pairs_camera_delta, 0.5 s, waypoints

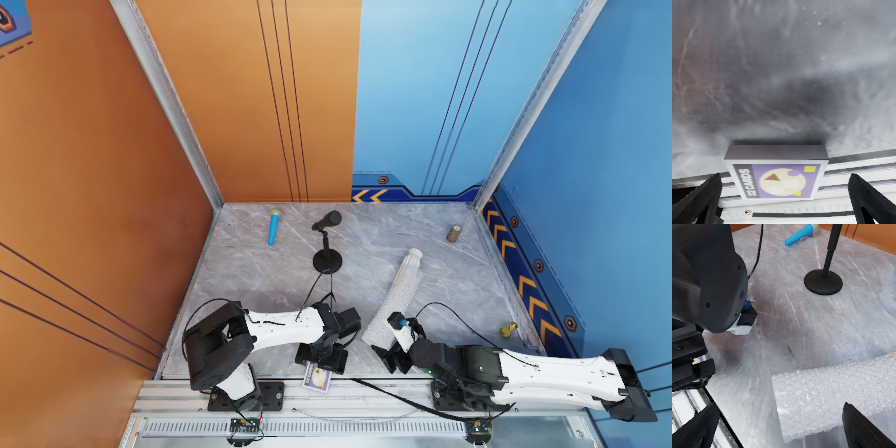R 136 298 742, -59 -10 80, 71 -55 45, 92. L -41 410 801, -4 78 62, 97 17 -15, 92. Camera 909, 0 -65 -76

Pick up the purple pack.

R: rotation rx=+0.1 ry=+0.0 rz=-0.1 grip=+1 | L: position x=-7 y=+13 z=+12 rotation rx=-1.0 ry=-0.4 rz=+1.0 grip=+1
